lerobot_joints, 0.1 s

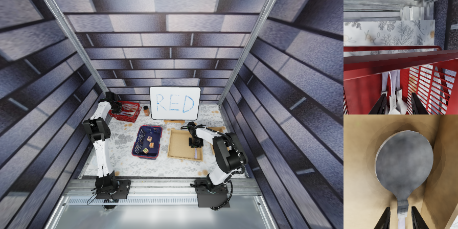R joints 18 98 54 -50 8 23, 256 -249 23, -2 -15 -99, -9 -98 15, 31. L joints 12 145 135 -51 2 -73, 596 428 82, 48 8 -87, 88 -12 47, 36. Camera -50 -58 799, 63 0 -77, -1 -100 0
{"right_j1.pos": 17.7, "right_j2.pos": 98.1, "right_j3.pos": 54.2, "right_j4.pos": -49.5, "right_j5.pos": 8.0, "right_j6.pos": 23.4, "right_grip.pos": 33, "left_j1.pos": 12.1, "left_j2.pos": 145.1, "left_j3.pos": 135.4, "left_j4.pos": -50.8, "left_j5.pos": 2.0, "left_j6.pos": -73.1, "left_grip.pos": 38}

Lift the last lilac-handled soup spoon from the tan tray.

{"right_j1.pos": 17.0, "right_j2.pos": 98.1, "right_j3.pos": 54.3, "right_j4.pos": -49.2, "right_j5.pos": 7.5, "right_j6.pos": 23.0, "right_grip.pos": 32, "left_j1.pos": 12.1, "left_j2.pos": 145.0, "left_j3.pos": 135.7, "left_j4.pos": -51.2, "left_j5.pos": 2.0, "left_j6.pos": -73.1, "left_grip.pos": 38}
